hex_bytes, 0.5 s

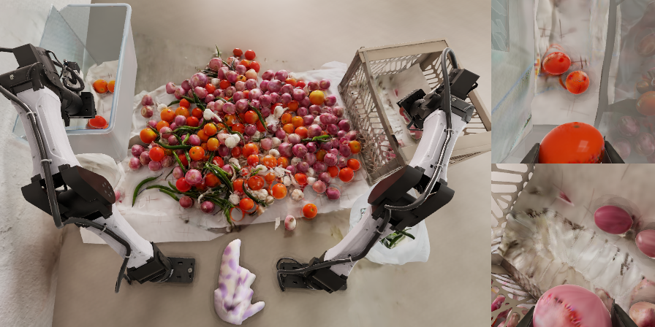R 528 679 439, 22 80 55, 65 31 -70, 54. L -463 637 391, -19 93 31, 98 16 12, 43. Camera 837, 1 94 34, 100 -1 0

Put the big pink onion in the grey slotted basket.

7A3830A0E7EC78980B7176D77C2AD37F76107E28CB
